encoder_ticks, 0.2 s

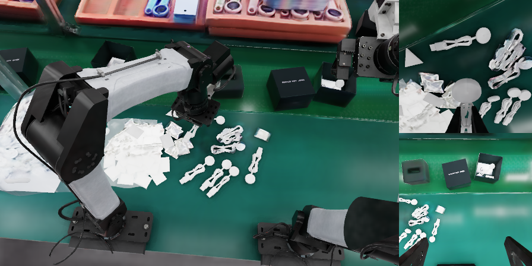R joints -14 77 98 -84 -6 -12, 275 -276 317, 47 0 -88, 0 -100 0, 95. L joints -37 97 72 -59 -2 -14, 266 38 102, 11 -4 -99, -39 -92 -1, 14. Camera -104 2 717, 48 4 -88, 9 -100 0
1891,2922,3159,1097,1976,1911,95,1626,3151,2867,1381,2025,1892,14

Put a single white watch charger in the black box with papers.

1891,2922,3159,1097,1976,1911,95,1627,3150,2873,1380,2030,1892,0
